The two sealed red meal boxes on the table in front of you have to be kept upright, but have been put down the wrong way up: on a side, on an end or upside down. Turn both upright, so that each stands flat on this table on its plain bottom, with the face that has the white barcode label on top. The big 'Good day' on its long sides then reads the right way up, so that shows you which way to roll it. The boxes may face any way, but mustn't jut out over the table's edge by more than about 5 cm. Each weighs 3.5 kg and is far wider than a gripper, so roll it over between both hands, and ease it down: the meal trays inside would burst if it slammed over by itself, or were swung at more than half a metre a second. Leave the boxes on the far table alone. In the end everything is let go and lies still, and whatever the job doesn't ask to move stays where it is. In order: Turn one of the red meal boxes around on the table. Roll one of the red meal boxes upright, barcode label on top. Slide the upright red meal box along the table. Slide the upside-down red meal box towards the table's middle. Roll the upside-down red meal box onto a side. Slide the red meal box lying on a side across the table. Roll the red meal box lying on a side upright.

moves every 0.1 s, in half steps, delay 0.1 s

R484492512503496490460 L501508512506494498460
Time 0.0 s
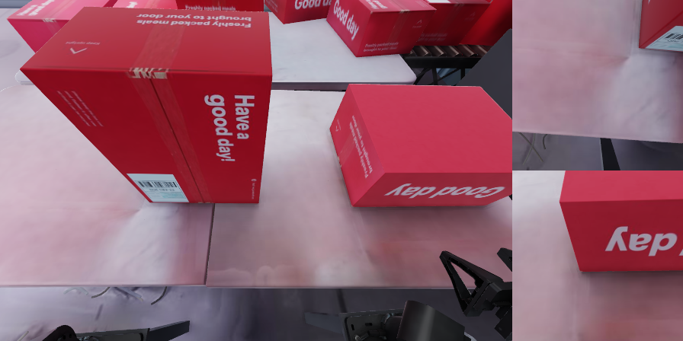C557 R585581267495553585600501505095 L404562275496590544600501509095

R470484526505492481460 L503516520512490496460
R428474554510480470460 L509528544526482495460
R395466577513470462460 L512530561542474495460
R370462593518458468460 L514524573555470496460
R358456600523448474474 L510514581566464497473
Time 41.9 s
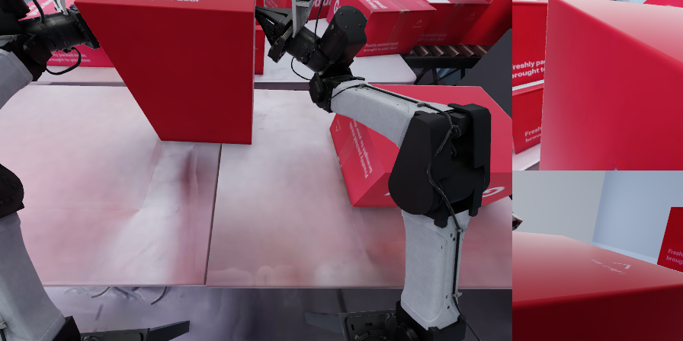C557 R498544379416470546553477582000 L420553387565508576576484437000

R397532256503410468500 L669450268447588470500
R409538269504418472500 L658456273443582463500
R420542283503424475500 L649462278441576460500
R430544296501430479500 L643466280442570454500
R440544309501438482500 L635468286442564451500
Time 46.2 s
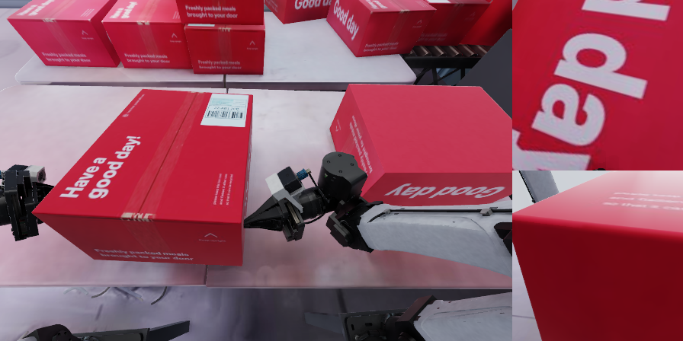C557 R494595281405504468469517594000 L417595295571554546529418550000

R463486511523506513500 L611440437463498420500
R461482515525506513500 L610438440463498417500
R461478518527506515500 L611434441463496417500
R461476518528506516500 L613432443464496414500
R460474521529508515500 L614430445464496414500
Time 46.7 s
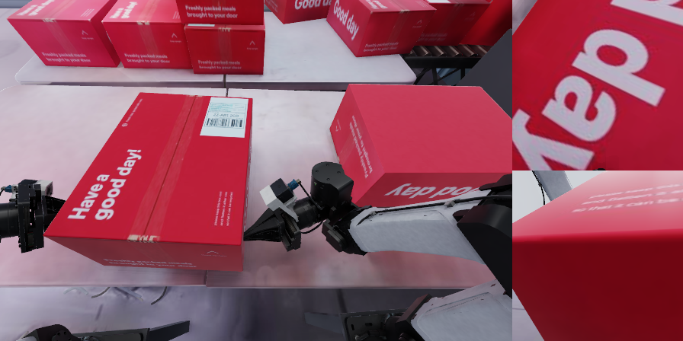C557 R493603277407506463466527590000 L417602291569558542530423557000

R460472521531508517500 L614428445463494413500
R460466523531508517500 L615424446464494414500
R460466523532506518500 L616422448464494414500
R460472526529508515500 L615428443461496417500
R461478528527512512500 L615434439457496419500
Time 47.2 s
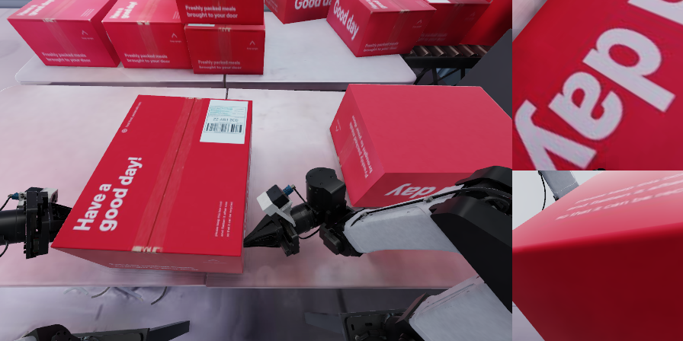C557 R493607276408507461465533588000 L416606289569561539530426561000

R462486527525514509500 L614440435456498423500
R464494528522516506500 L613446430455498429500
R463492531523516507500 L613444430456498427500
R463490531523516507500 L613444430456498427500
R465490530522516506500 L613444430456498427500
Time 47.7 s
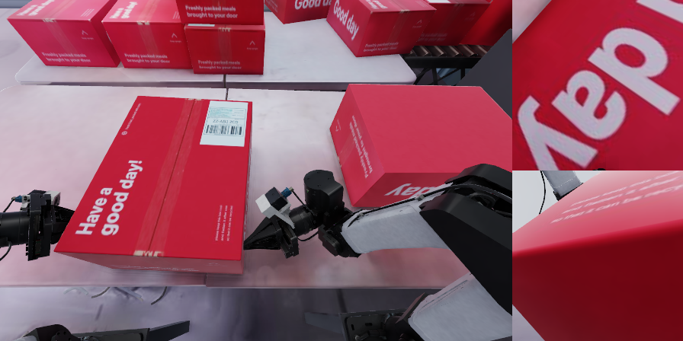C557 R493609275408507460465534587000 L416608288569561538530428562000

R465490530521516504500 L613442433456498427500
R465490530521516504500 L613442433456498427500
R465490530521516504500 L613442433456498427500
R465490530521516504500 L613444430456498427500
R465490530521516504500 L613444430456498427500
R468490530512516499500 L597452445462502441500
R470488530501514492500 L578460460466506456500
R480492520495510491500 L552476472474506470500
R490498510493504491500 L526488485485504487500
R502500506489502493500 L505494494492498493500
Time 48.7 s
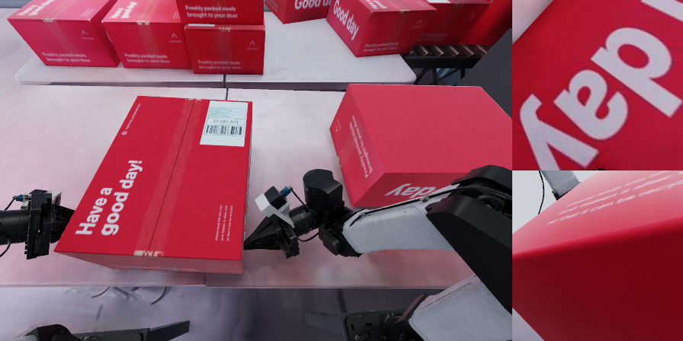C557 R494609275408508461466538586000 L416608288570563535531430564000

R514502499484498492500 L484500502496496501500
R530502500468500485500 L470500503488490497500
R546502497450502478500 L457500500481484492500
R548498506460510478500 L466488501487490500500
R543494510474514482500 L483474501492500506500
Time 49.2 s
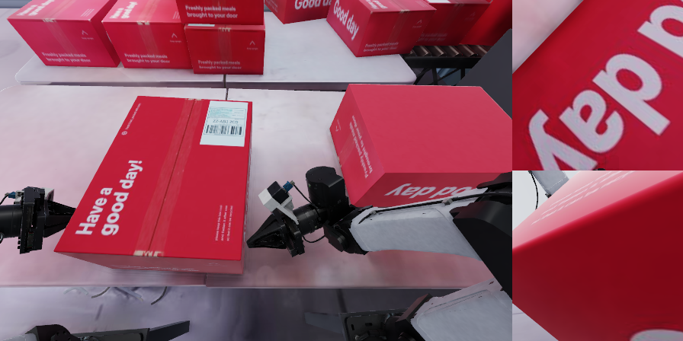C557 R497609277407511464474551582000 L410608291568564537529431566000

R556492527492532476500 L500442513502514526500
R575494548504550469500 L508416524511522540500
R604504556513560457500 L522396526518528552500
R622524550511564449500 L529386521521526557500
R640546533505562441500 L541388511520526555500
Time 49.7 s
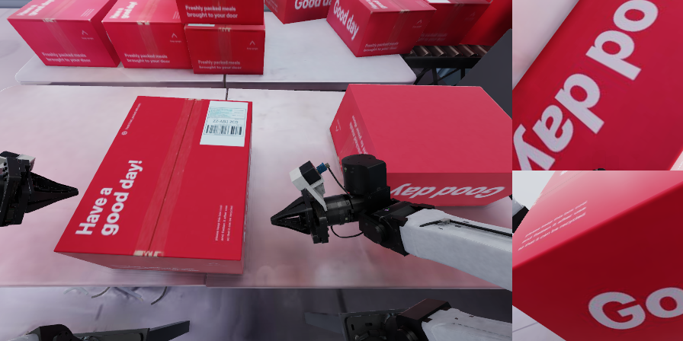C557 R511602288403524495506546589000 L409595299555574538552434553000

R651554522501560436500 L549394505517526555500
R660554505497554434500 L563404497516528556500
R663546495494548434500 L571412490516530556500
R663532482488542436500 L582426485514532557500
R661522469483536439500 L583438483514530560500
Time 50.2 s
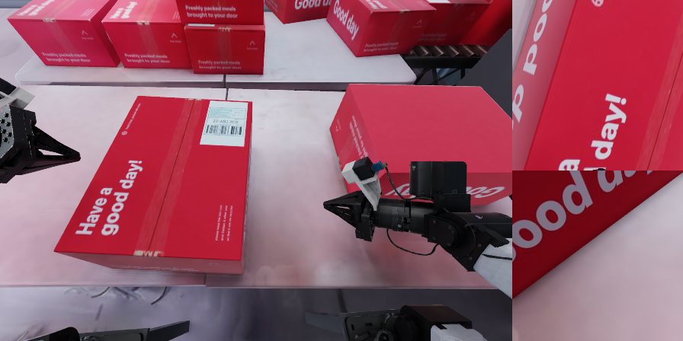C557 R543606298427555539559524577000 L423573304537583541584451523000

R658512459478532449500 L589462484509528561500
R651504454473528455500 L585478489511524563500
R644496454468524469500 L580494502511518563500
R638488456467520480500 L575508512512512564500
R635486461471518495500 L573512519517508565500
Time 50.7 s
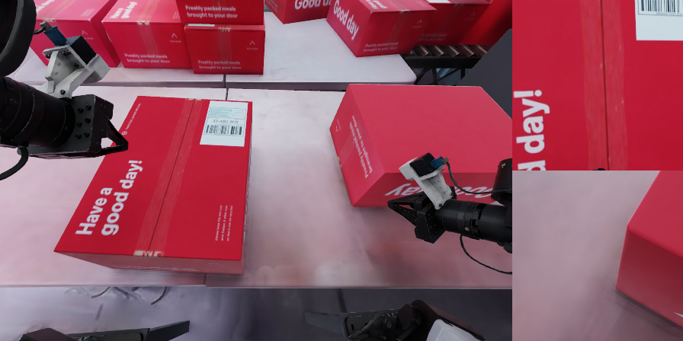C557 R579603297464577552585504553000 L449565303520589541598483490000

R628482466475516504500 L573508522523504563500
R622486471481514515500 L572502525529502561500
R620486478489514521500 L572498528535500559500
R618494482496516528500 L572500525540500558500
R616498486503516533500 L573504522541500557500
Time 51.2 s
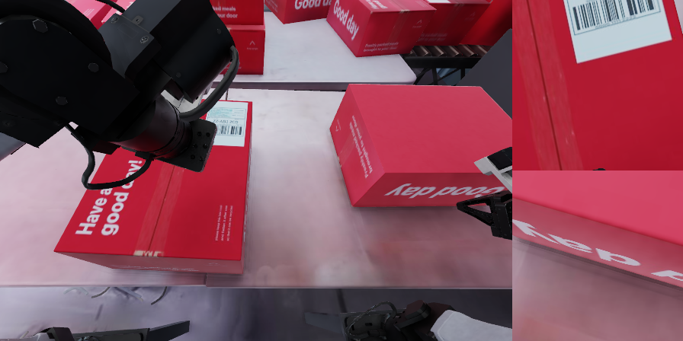C557 R614600295477584549594506533000 L473569306495586552595521475000

R614502493511516537500 L570508522544500557500
R613506499518516539500 L570510522546502556500
R611514503525518542500 L563520519545502558500
R609518507529520544500 L560526519544504560500
R607526513534520544500 L550538519540506565500
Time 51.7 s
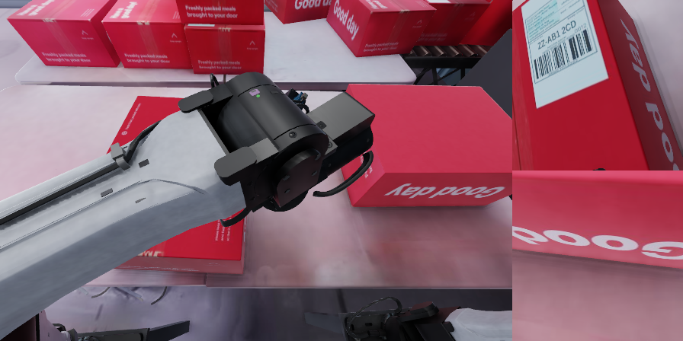C557 R647604292476579557597516518000 L495577308476568569579555474000

R607530521539520543500 L544548521537508567500
R602534537546520543500 L532560521531510572500
R600536551552520544500 L526566520528512575500
R580528580556514543500 L514576522520514578500
R565520604560510545500 L507582522514514580500
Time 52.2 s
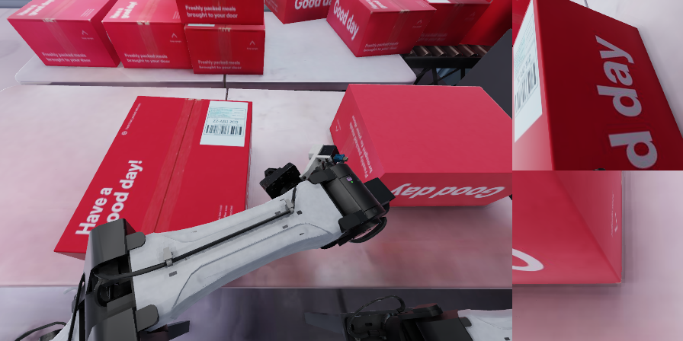C557 R676615297476563574596525510000 L506595311460544580549584478000

R526502619557504544500 L496578521509514577500
R496488629553498542500 L489570519504512573500
R470478605542494541500 L485542514503510559500
R469472575534496534500 L484522512503508546500
R475482532523500536500 L488496507505508532500
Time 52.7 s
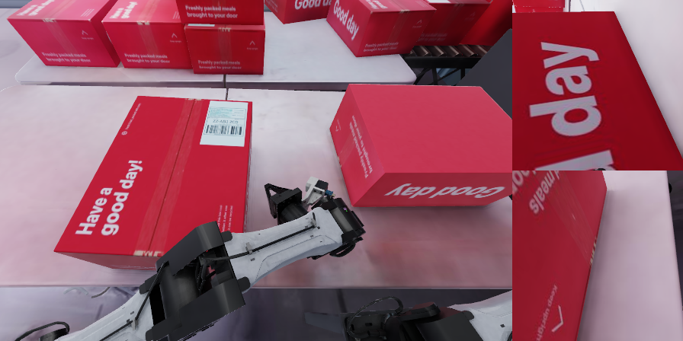C557 R684618319470539587594527521000 L507615314451528583513596475000

R482492509516502533500 L489482506507506522500
R489498499512504529500 L491480505506504518500
R488504494509504528500 L490482503505504516500
R485508494506502528500 L490484503505504516500
R488502494507502525500 L490486503505504516500
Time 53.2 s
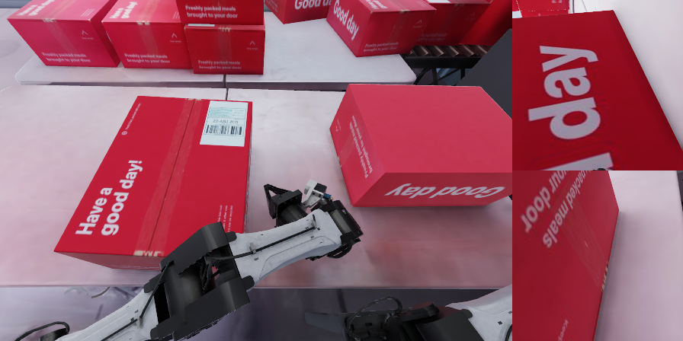C557 R683616323467533589592530523000 L507616314451525583507597475000

R491498495507502522500 L490486503505504514500
R487504493507502525500 L490486503505504514500
R487512493505502526500 L490486503505502514500
R487512493505502526500 L492482503506502511500
R487512493505502526500 L494480505506502511500
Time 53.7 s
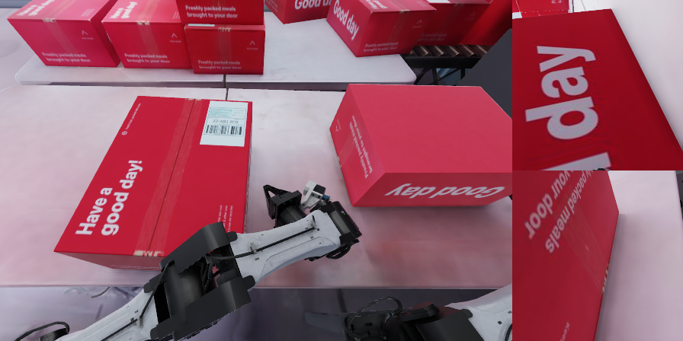C557 R683615323467533589593530523000 L506616314451525584505596474000

R487510493507502525500 L492484503507502512500
R487510493507502525500 L491486505507502512500
R487510493506502524500 L490488503505502514500
R487510493506502524500 L490490503505504514500
R487510493506502524500 L490490503505504514500
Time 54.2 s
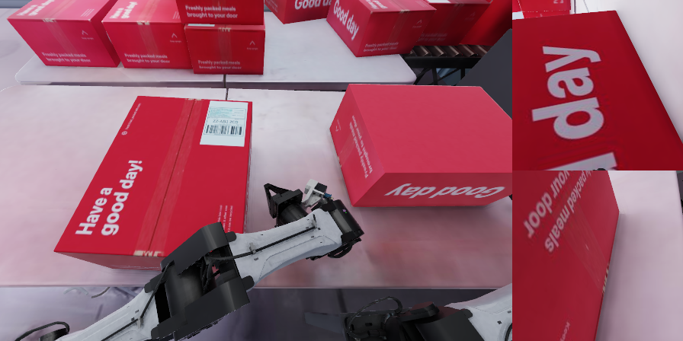C557 R683615323467533589592530523000 L507615314451525584506597475000

R488510494506502524500 L490490503505502514500
R488510494506502524500 L492484503506502511500
R487510493506502524500 L492482503507502509500
R487510493506502524500 L491486505506502511500
R487510493506502524500 L490488503506502511500
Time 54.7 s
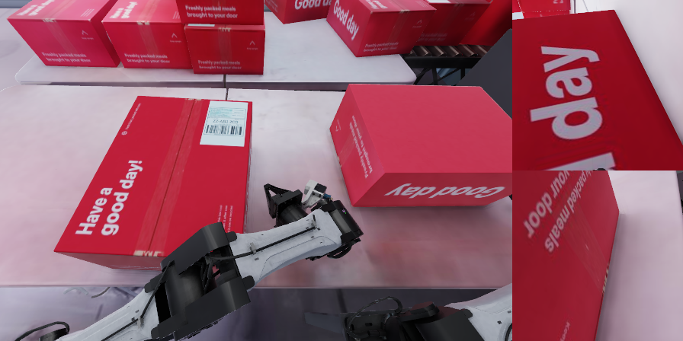C557 R683615323467533589592530523000 L507616314451525584505597475000

R488510494506502524500 L490488503506502511500
R488510494506502524500 L490488503506502511500
R487510493506502524500 L490488503506502511500
R487510493506502524500 L490488503506502511500
R487510493506502524500 L491490502504502512500
R488510494506502524500 L491492502503502510500
R488510494506502524500 L494496502502502506500
R487510493506502524500 L496498501
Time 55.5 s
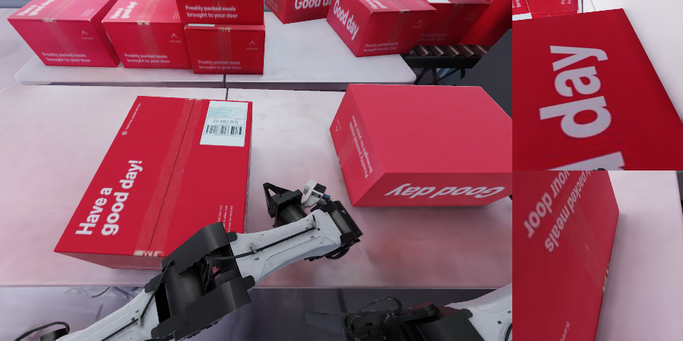C557 R683615323467533589592530523000 L506614314451521585502597477000

R487510493506502524500 L498496501
R488510494506502524500 L501490504
R487510493506502524500 L501490504
R488510494506502524500 L485490504504498492519
R487510493506502524500 L471490505509496485519
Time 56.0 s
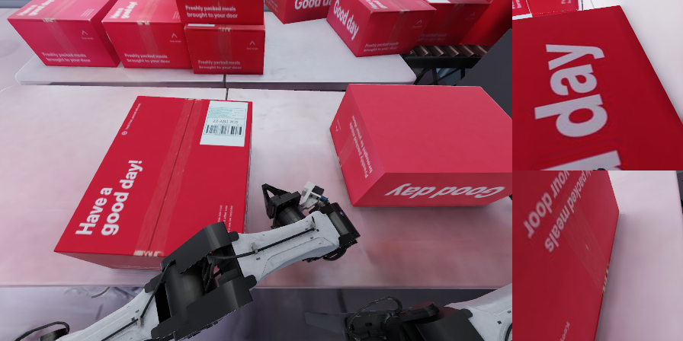C557 R683615323467533589592530523000 L505616314451520585499597476003

R487510493506502524500 L464484505511496479513
R487510493506502524500 L470466510517496469500
R488510494506502524500 L481454515518496468500
R488510494506502524500 L488452514516498475500
R487510493506502524500 L482452519513496490500
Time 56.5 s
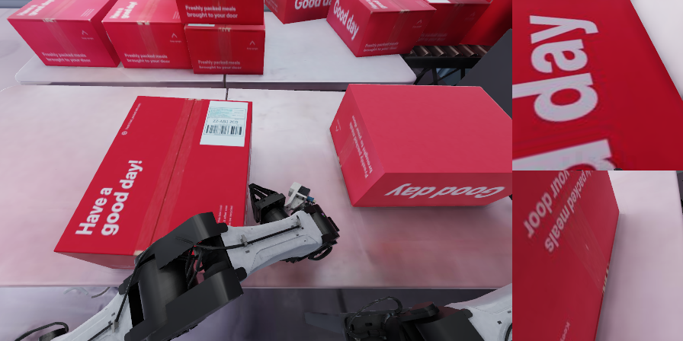C557 R683615323467533589592530523000 L497617314449520584504598479018

R487510493506502524500 L473450521508496501500
R487510493506502524500 L455436527507494512500
R488508494506502524500 L436422535506492521500
R488510494506502524500 L424420536509488518500
R487510493506502524500 L414418536511484514500
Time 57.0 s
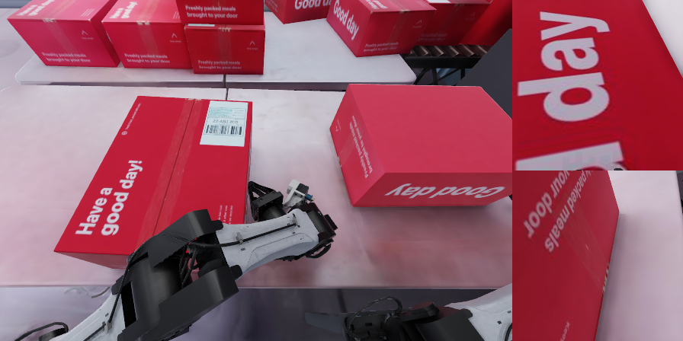C557 R683615323467533589592530523000 L496616315450518585505598482018

R487510493506502524500 L399420536515480503500
R488510494506502524500 L386424535519476498500
R487510493506502524500 L376428533521474494500
R488510494506502524500 L376430530522472486500
R488510494506502524500 L378434526521472484500
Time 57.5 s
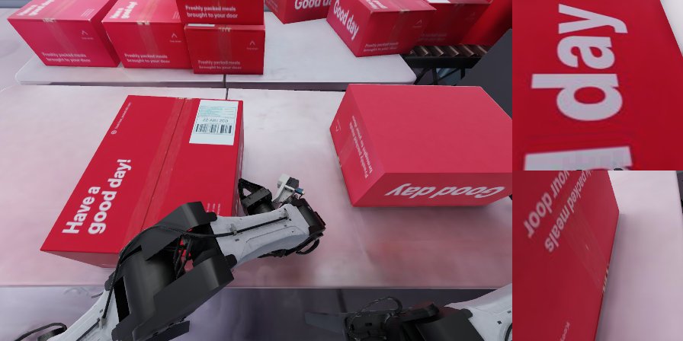C557 R683615323467533589592530523000 L489615316446514583514599493018

R487510493506502524500 L383438522521474481500
R487510493506502524500 L386440520520474480500
R488510494506502524500 L388444519521474478500
R488510494506502524500 L389446517522474476500
R487510493506502524500 L391450516522474476500
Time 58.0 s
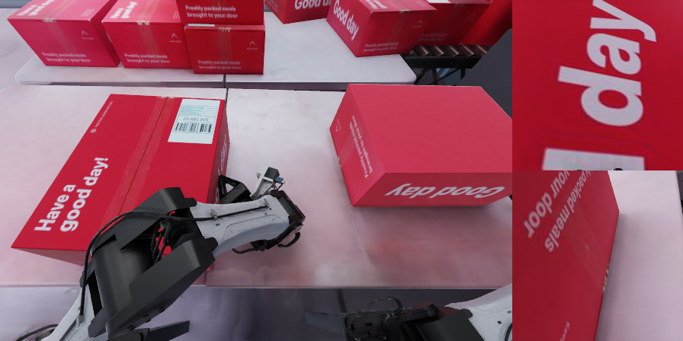C557 R683615323467533589592530523000 L477613318441511580529595508018

R487510493506502524500 L390452515522472476500
R488510494506502524500 L391454516522472476500
R488510494506502524500 L390454515521472478500
R488510494506502524500 L387456511520474480500
R487510493506502524500 L386456510520474480500
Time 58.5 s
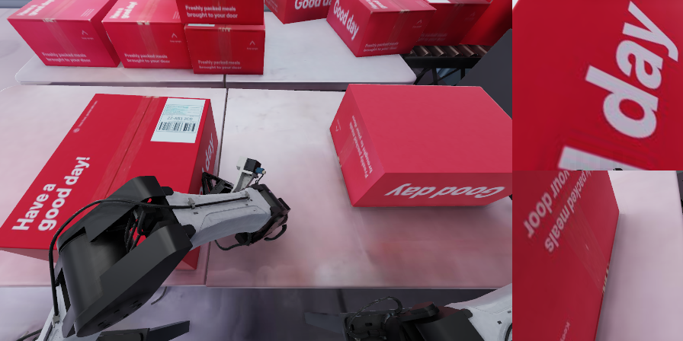C557 R683615323467533589592530523000 L467611319436509577544586526018

R487510493506502524500 L388458509520474480500
R487510493506502524500 L392458511519472482500
R487510493506502524500 L395458508521474484500
R487510493506502524500 L396458507519474485500
R488510494506502524500 L393458502516476488500
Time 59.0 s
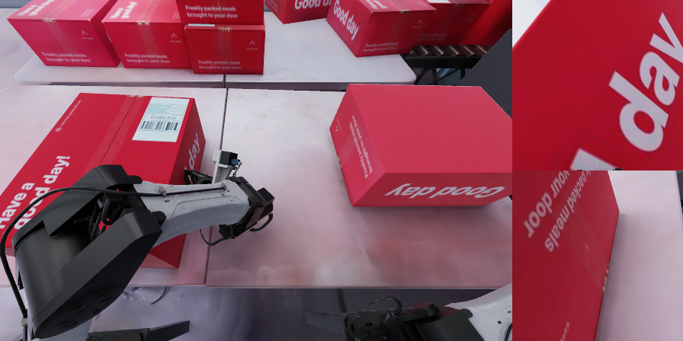C557 R683615323467533589592530523000 L457610320431509572554573542018

R488510494506502524500 L388458503516474488500
R488510494506502524500 L388458503515474491500
R488510494506502521500 L393458502515474493500
R489506496505502519500 L397458501516474495500
R491506495505502516500 L400458499515476496500
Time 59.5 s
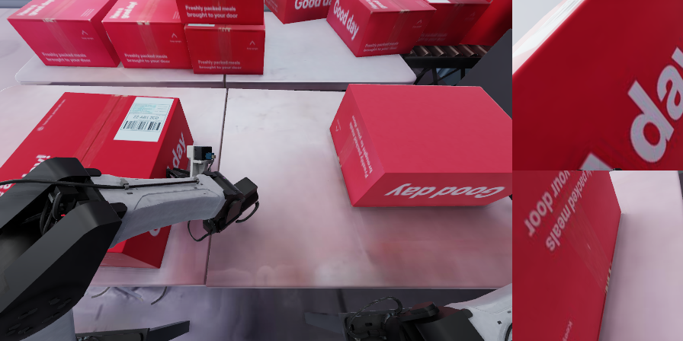C557 R682616322466531589591533523000 L446609320426511566558561555018

R492500496505502514500 L398458498515474496500
R495494496507502512500 L395458495513474497500
R498484497507502509500 L392458495513474497500
R499478498508502507500 L393458492513474500500
R499478498506502508500 L395458492511474501500
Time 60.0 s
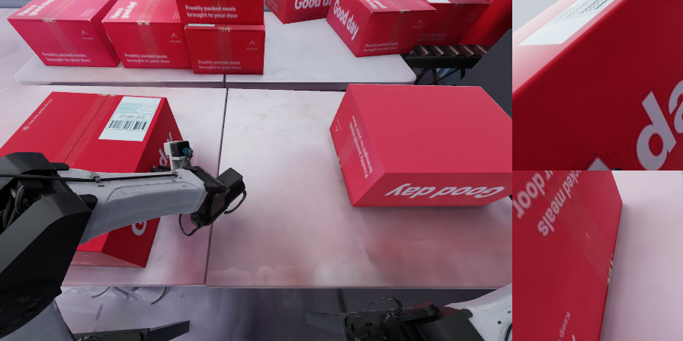C557 R681619322465531589590537523000 L436608320421512560558548566018

R498480497507502509500 L399458494511474504500
R498482497507502509500 L401456493511474504500
R495486496506502511500 L409458490508476507500
R493488498505502514500 L413458489506478508500
R493490498505502514500 L425458488504480512500
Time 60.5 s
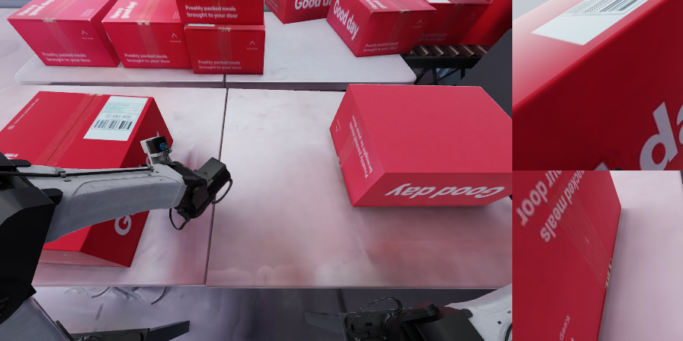C557 R682618322466531589591535523000 L428608321417515554555539574018

R493490498505502514500 L435458487503484513500
R493490498505502514500 L440458488499486516500
R493490498505502514500 L442460487498486517500
R493490498507502512500 L442460487498486517500
R493490498507502512500 L442458487498486517500
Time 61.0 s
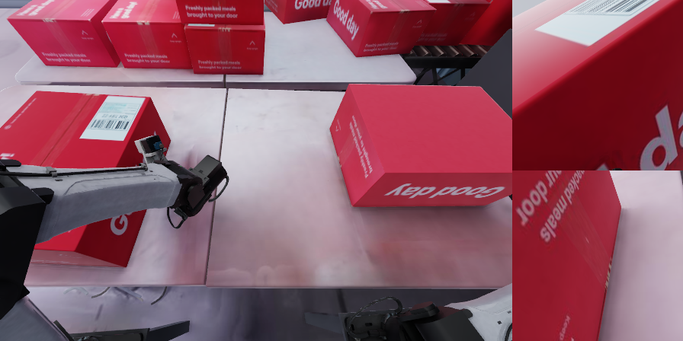C557 R682618322466531589591535523000 L426607321417515553555537575018

R493488498506502511500 L442458487498486517500
R496480498507502509500 L443460489498486517500
R496474498506502508500 L443458489498486517500
R498470497506502508500 L442458487498486517500
R498470497506502508500 L442458487498486517500
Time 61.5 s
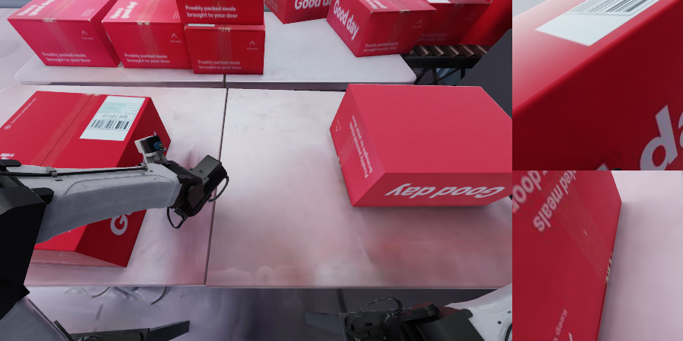C557 R682620322465531589590537523000 L426607321417515553555537575018

R496470498506502508500 L442458487498486517500
R495476496506502511500 L442460487498486517500
R493480498506502511500 L442460487498486517500
R493480498506502511500 L442460487498486517500
R495480496506502511500 L442460487498486517500
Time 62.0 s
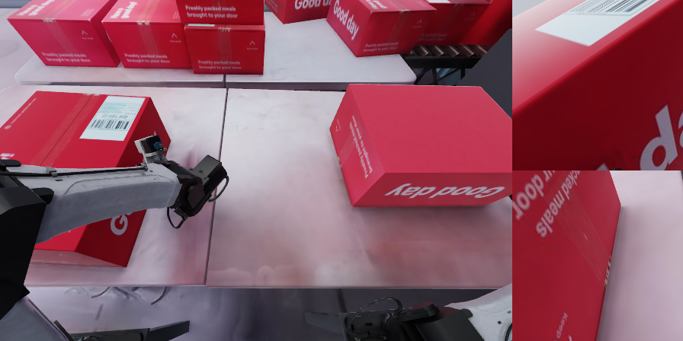C557 R682619322466531589591536523000 L426607321417515553555537575018

R495476496506502511500 L442458487498486517500
R496474498507502509500 L443458489498486517500
R496472498507502509500 L443460489498486517500
R496474498507502509500 L442458487498486517500
R495476496506502511500 L442460487498486517500
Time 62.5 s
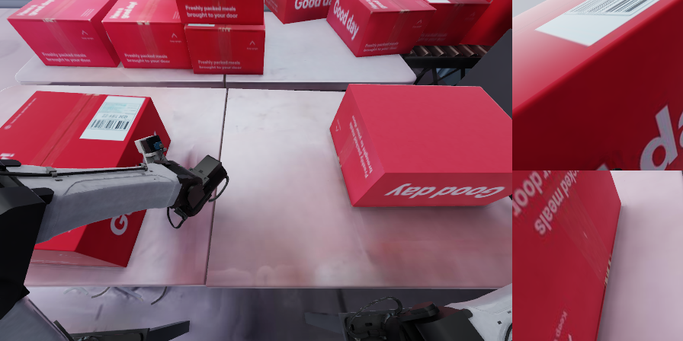C557 R682619322466531589591536523000 L426607321417515553555537575018

R495476496506502511500 L442460487498486517500
R495476496506502511500 L442460487498486517500
R495476496506502511500 L442460487498486517500
R495476496506502511500 L442458487498486517500
R496480498505502509500 L443458489498486517500
R496486498503502508500 L442460487498486517500
R497492500 L442460487498486517500
R496494501 L442458487498486517500
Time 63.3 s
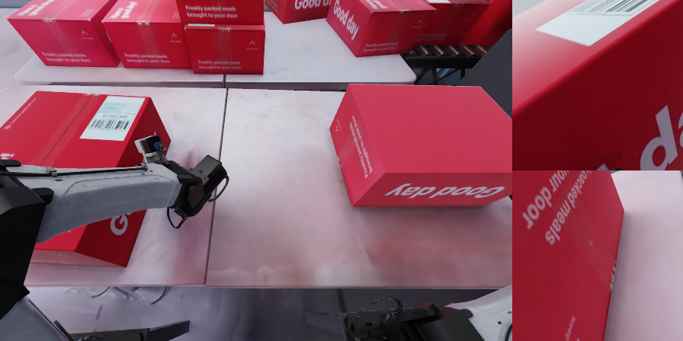C557 R682617322465528590589538523000 L426607321417515553555537575018

R498492501 L442460487498486517500
R500490500 L443460489498486517500
R501484502 L442460487498486517500
R501484502 L442458487498486517500
R501484502 L428458480521482504500
R501484502 L412456472545478490500
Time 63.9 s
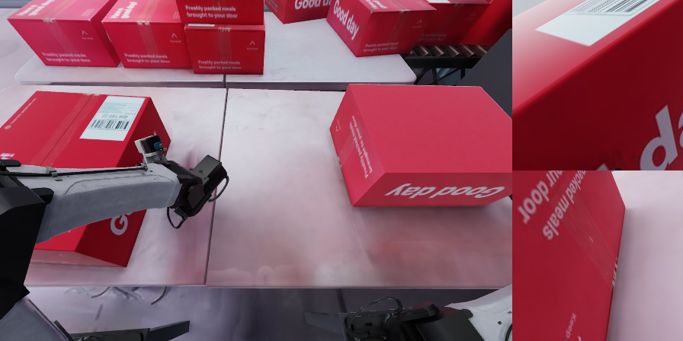C557 R681618322465527590588541522000 L426607321417515553555536575018

R501484502 L402456472542474493500
R501484502 L397458478527470499500
R501486502 L401458490516468508500
R501492502 L409458490512470509500
L413458489510472510500
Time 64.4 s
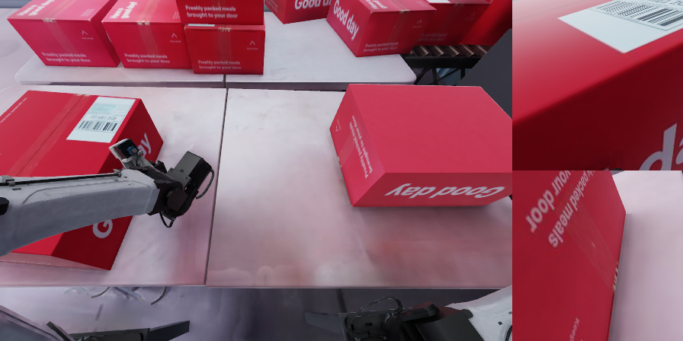C557 R681616322465527590589539523000 L418607319415516549552518584018

R500504500 L411458490510472510500
R500504500 L410458489509472508500
R500504500 L407456488509470508500
R500504500 L408456485507470509500
R500504500 L409456484507470509500
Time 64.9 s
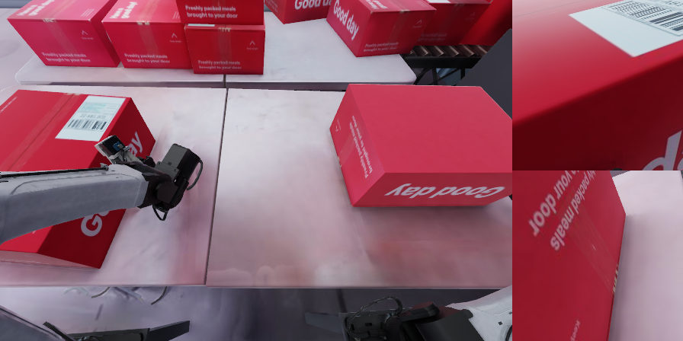C557 R681616322466527590589539523000 L411607320412517543546514588018

R498504501 L411456486507470509500
R499506498 L412456485509470511500
R497508500 L412454485509470511500
R497508500 L412454485509470511500
R497508500 L412454485510470513500
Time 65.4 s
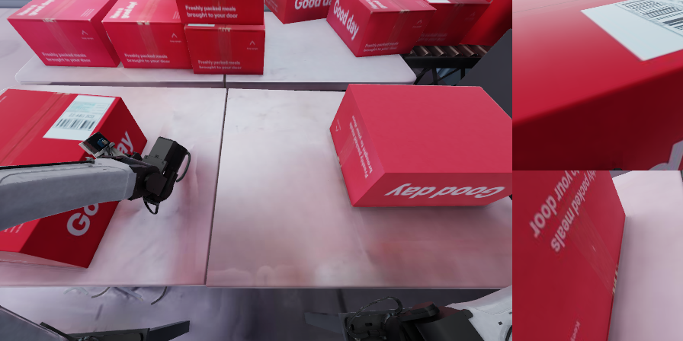C557 R681616322466527590589539523000 L404607320409519536539512591018

R498506501 L413454486510470513500
R500504500 L413454486510470513500
R500504500 L415452488510470513500
L416452487511470514500
R498504501 L416452487509470515500
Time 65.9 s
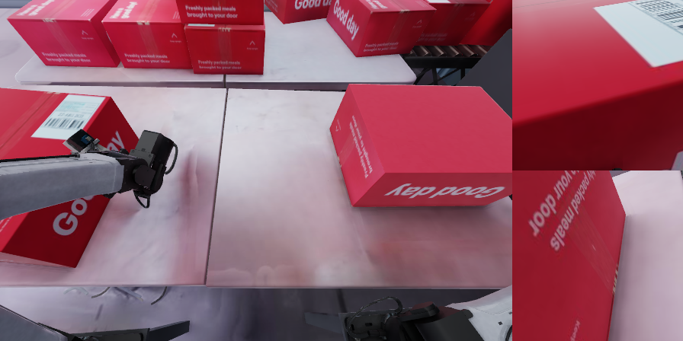C557 R681616322466527590589539523000 L397606320407521530532509594018

R498506501 L417452488511470517500
R498506501 L417452488511468517500
R498506501 L417452488511468517500
R499506498 L416452487512468519500
R498506501 L418452485512470519500
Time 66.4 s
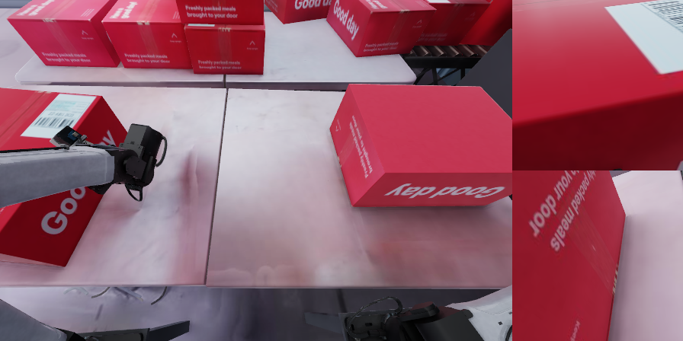C557 R681616322466527590589539523000 L391606321405522523525507597018

R498506501 L417452484512470519500
R499506498 L418452485512468519500
R500506500 L417452484512468519500
R498506501 L422452484512470519500
R497506500 L430452481512474519500
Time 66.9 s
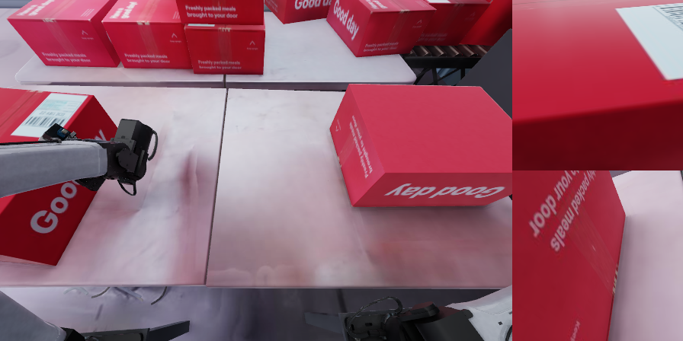C557 R682616322466527590589539523000 L385606321404522517518505598018

R497508500 L445460487509480515500
R497508500 L455470492506484511500
R499506498 L478498502502494499500
R497506500 L499526516497504487500
R499506498 L524544522487514480500
R498506501 L549562528476522473500
